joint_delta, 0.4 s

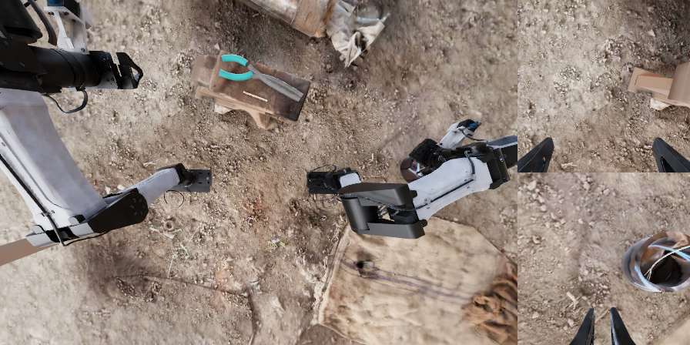R joints -69 64 54 -56 -4 -33, 106 -534 155, 21 -35 -91, -58 -80 17, 17. L joints 14 75 93 -81 6 12, 272 350 304, 45 1 -89, 2 -100 0, 94. Camera 47 7 718, -3 0 -100, 2 -100 0

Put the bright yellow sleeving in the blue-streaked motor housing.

R604429479417503444499 L500500500500500500501
